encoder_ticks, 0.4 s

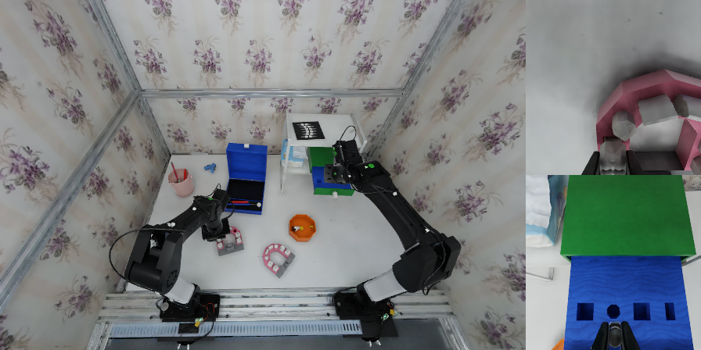R joints 17 89 89 -52 14 16, 398 -218 259, 65 -5 -76, -6 -100 1, 10. L joints -17 90 54 -55 0 -32, 235 229 44, -1 0 -100, 24 -97 0, 19. Camera -119 65 882, 63 -2 -77, -1 -100 1
2246,3061,3063,1458,2206,2228,10,1850,3073,2657,1427,2051,1687,19

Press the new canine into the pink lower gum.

2246,3061,3063,1458,2206,2228,5,1849,3080,2630,1469,2051,1687,14
